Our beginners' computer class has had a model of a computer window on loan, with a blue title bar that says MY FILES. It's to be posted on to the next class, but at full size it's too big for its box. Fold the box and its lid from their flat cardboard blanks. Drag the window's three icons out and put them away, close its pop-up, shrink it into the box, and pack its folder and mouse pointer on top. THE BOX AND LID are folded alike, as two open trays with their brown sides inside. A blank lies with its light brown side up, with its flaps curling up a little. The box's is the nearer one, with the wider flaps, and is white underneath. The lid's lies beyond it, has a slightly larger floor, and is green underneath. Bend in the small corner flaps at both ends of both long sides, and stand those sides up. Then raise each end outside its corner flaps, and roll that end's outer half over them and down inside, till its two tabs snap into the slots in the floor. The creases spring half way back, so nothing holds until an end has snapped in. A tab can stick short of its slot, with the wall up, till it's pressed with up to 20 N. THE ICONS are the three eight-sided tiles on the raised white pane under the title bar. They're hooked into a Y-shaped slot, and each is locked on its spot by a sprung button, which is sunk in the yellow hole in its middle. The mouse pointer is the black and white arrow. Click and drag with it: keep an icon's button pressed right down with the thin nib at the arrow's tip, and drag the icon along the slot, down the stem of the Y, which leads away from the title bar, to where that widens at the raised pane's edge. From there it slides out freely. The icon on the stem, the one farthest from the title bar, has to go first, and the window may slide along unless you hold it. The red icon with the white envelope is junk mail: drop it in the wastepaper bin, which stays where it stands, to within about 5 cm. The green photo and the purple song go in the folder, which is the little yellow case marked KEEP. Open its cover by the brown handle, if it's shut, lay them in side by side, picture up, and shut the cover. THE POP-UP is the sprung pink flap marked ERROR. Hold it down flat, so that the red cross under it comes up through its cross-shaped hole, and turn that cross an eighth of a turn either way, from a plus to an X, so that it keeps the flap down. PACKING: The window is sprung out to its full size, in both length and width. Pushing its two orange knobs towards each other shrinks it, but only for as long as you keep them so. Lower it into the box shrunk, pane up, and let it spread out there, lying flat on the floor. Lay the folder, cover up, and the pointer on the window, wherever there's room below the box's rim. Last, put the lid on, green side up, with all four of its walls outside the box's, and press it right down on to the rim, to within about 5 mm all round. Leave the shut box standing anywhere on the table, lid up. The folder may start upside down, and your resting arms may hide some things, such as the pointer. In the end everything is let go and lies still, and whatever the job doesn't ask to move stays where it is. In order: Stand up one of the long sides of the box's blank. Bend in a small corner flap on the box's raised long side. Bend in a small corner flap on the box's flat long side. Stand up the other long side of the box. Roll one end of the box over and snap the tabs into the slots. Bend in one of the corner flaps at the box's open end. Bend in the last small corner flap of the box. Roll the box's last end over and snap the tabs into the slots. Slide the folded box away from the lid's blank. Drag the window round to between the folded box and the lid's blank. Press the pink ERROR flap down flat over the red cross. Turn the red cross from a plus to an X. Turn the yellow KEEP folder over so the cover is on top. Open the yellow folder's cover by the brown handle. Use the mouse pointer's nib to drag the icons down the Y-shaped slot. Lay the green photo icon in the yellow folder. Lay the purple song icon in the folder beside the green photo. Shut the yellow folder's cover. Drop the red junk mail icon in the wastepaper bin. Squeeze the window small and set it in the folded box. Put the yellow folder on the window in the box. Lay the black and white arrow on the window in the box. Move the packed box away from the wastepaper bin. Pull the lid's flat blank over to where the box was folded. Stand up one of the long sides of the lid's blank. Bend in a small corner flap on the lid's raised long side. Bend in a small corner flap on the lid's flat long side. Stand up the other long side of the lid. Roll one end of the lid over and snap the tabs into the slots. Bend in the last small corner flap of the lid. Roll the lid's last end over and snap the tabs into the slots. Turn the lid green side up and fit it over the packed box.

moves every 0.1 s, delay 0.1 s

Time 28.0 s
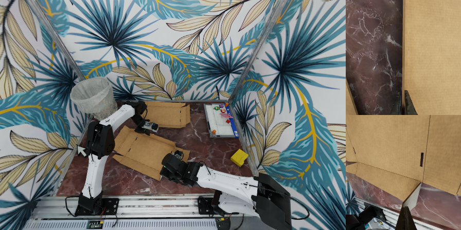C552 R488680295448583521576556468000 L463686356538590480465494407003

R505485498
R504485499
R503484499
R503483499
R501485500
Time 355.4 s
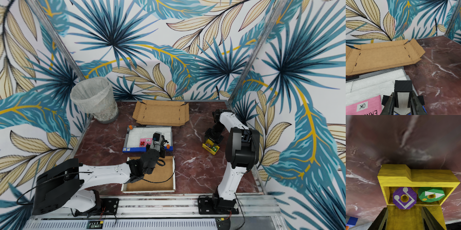C552 R560687338483596478575498434047 L488657337528524593596500471020

R501508500500500500495
R501508501
R502510501
R501508501
R501507500
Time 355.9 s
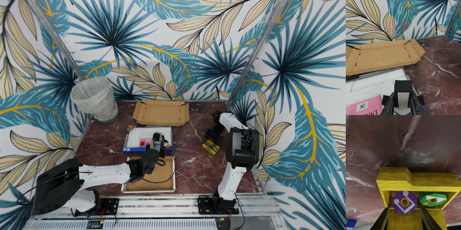C552 R560689339483596479575499434043 L488657337528524593596500471020

R501505500
R501505499
R501504499
R501504499
R501504499
R501504499
R501504499
R501504499
R501504499
R501504499
R501503499
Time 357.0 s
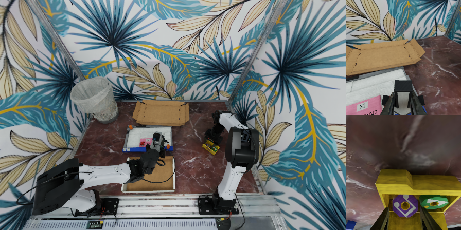C552 R560690339483596478575499434043 L488657337528524593596500471020

hold
hold
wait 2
R500499500500500500495
R500499500500500500495
R500499500500500500494
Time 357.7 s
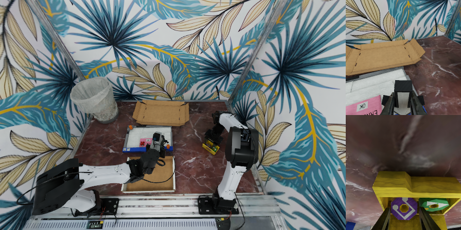C552 R560690338483596478575498434039 L488657337528524593596500471020

hold
hold
hold
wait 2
R500499500500500500495
R500499500500500500495
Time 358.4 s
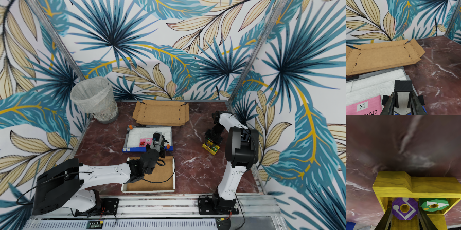C552 R560690338483596478575498434035 L488657337528524593596500471020

R500499500500500500495
R500499500500500500507
hold
hold
hold
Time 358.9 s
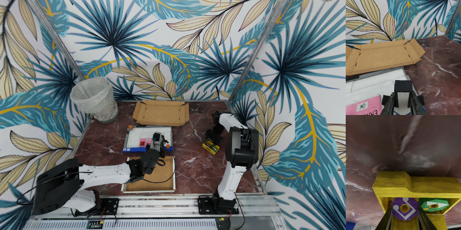C552 R560690338483596478575498434034 L488657337528524593596500471020

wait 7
R501498501
R501496501501500499500
R501496501504500496500
R501496502508500493500
R501496503511500491500
R501496503513501489500
R501496506514501488500
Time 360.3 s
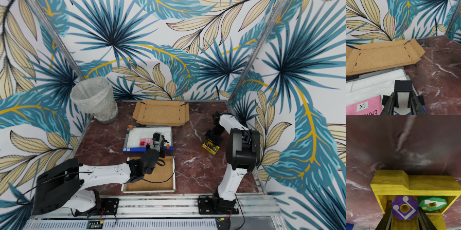C552 R560690338486597482575499434034 L488657337528524593596500471020

R501497507515501487500
R501498508516501487500
R502499509516501487500
R502499509516502487500
R502500509516502488500
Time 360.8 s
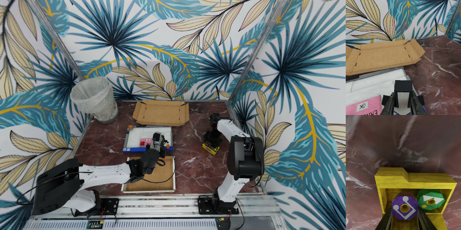C552 R560690337499600496576498435034 L488657337528524593596500471020

R502501510516502488500
R502502510516502488500
R502502510512502490500
R502502509509503493500
R502503509507503496500
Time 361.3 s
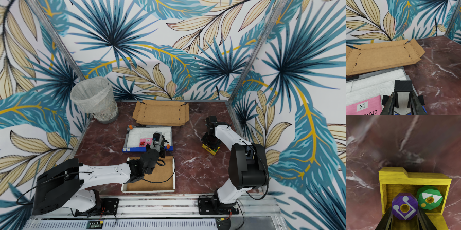C552 R560690337510599508576498435034 L488657337528524593596500471020

R502503508506502497500
R502503508506502497500
R502503508506502497500
R502503508505502497500
R502503508505502497500
R502503508505502497500
R502503507505502497500
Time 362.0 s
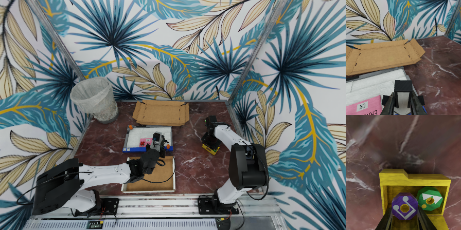C552 R560690338511599509575498434034 L488657337528524593596500471020

R501503506504501497500
R501501505504501498500
R500500505503501498500
R500500504503501498500
R500500503503501498500
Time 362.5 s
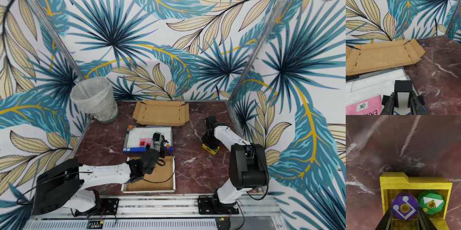C552 R560690338512599511575498433034 L488657337528524593596500471020

R500500503
R500500503
R500499504
R500499504
R500499503
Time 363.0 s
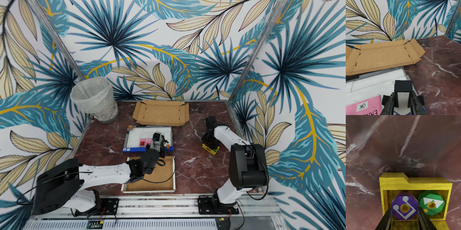C552 R561691339512599511574498433034 L488657337528524593596500471020

R500499502
R500499502
R499499502
R500499502
R500499502
R500499502
R500499502
R500499502
R500499502
R500498502
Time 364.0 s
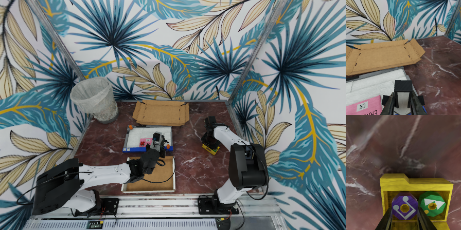C552 R560691339513598512574498433034 L488657337528524593596500471020

R500498501
R500498501
hold
hold
hold
R500498501
R500498501
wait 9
R500500500500499500514
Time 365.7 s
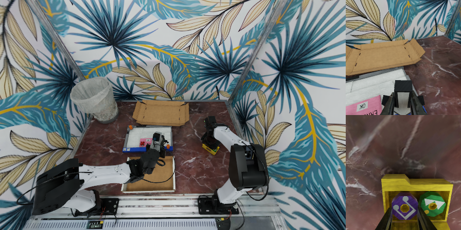C552 R560691339514598513574499433034 L488657337528524593596500471020

R500500500500499500507
hold
hold
hold
hold
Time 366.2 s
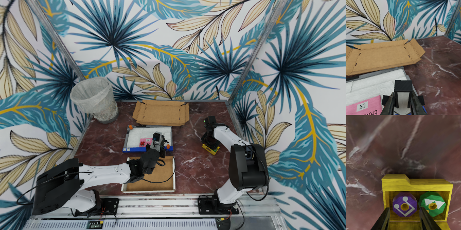C552 R560690339514598513574499433041 L488657337528524593596500471020

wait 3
R500494500
R501487500
R501481501
R501475503
R502473505
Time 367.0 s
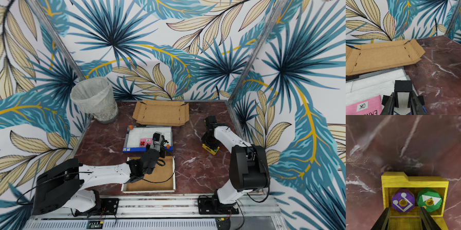C552 R561688339514598513575498433041 L488657337528524593596500471020

R502473503
R502482501
R502489500
R502494499
R502495500
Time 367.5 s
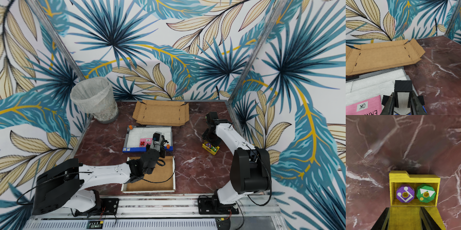C552 R561682340513598514575499434041 L488657337528524593596500471020

R501495502
R501495503
R501495503
R501495503
R502495503
R502495503
R501495503
R501495503
R501495503
R497478503492500508500
R492461503483499515500
R480463489485499514495
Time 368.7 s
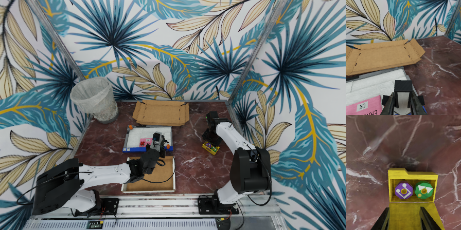C552 R560678340511599511575499434041 L488657337528524593596500471020

R468482464486499510495
R463509441485500506494
R463514444488501505494
R476520465494504504494
R485526480497505503494
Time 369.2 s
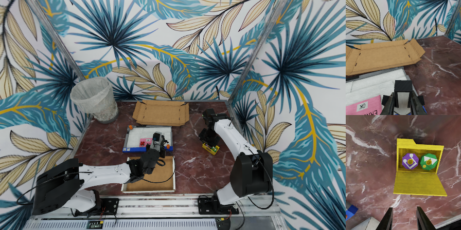C552 R550672330503600501578498438032 L488657337528524593596500471020

R495529496498505502494
R500528508500504502494
R508518520501503502494
R515515524499503502494
R520512526498502502494
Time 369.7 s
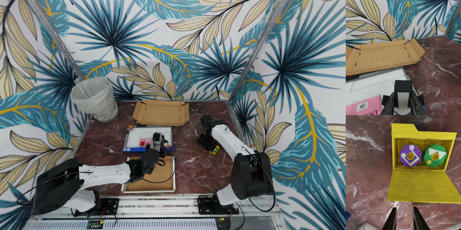C552 R550680329503600501577498436021 L488657337528524593596500471020

R520507530499501502494
R517507530500499502494
R516511527499499502494
R512517521499499502495
R509520517498499502495
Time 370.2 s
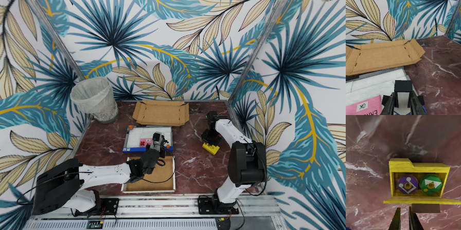C552 R558684338503600500575498434010 L488657337528524593596500471020

R507522514499499502495
R506522514499500502495
R505520512
R503519509
R502515505
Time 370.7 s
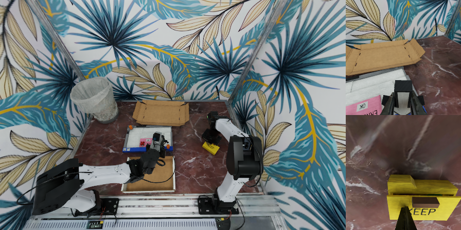C552 R560689342503600500576498435000 L488657337528524593596500471020

R501512502498501503507
R501512499497501503500
R501511500497501502500
R500506499497501502500
R500500498497501502500
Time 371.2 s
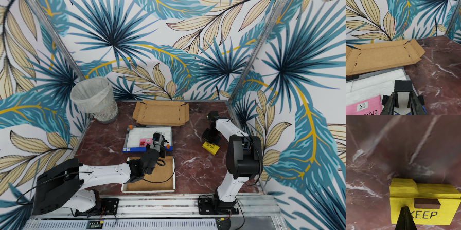C552 R560690343502600501576499435000 L488657337528524593596500471020

R500493498497501502500
R500486499497501502500
R499477500498501502500
R499470500
R500466498
R499464497
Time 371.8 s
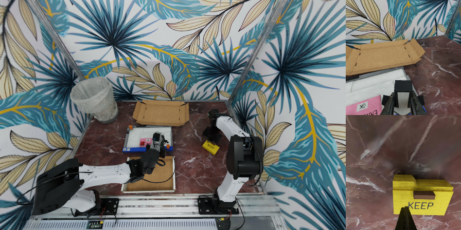C552 R560685343502600501576499435000 L488657337528524593596500471020

R499474496498501502500
R499485495497501502500
R499494494497501502500
R499496496497501502500
R499496499
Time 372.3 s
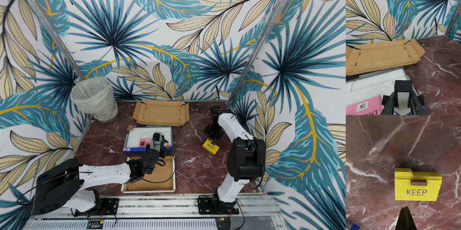C552 R560678343502600500576498435000 L488657337528524593596500471020

R499496500
R499496501
R499496501
R499496501
R499497501
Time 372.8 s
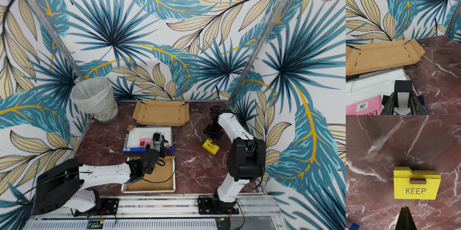C552 R560677343502600499576498435000 L488657337528524593596500471020

hold
hold
R499498501
R500498501
hold
hold
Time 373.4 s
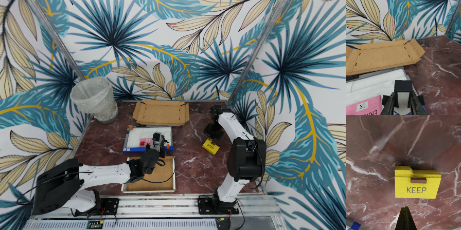C552 R560677343502600499576498435000 L488657337528524593596500471020

hold
R485497503504491506514 L498499503
R470495507508481511510 L496499507
R457492509511473515514 L495499509
R448490509513468518507 L494498511
R445491508512466520514 L495497511
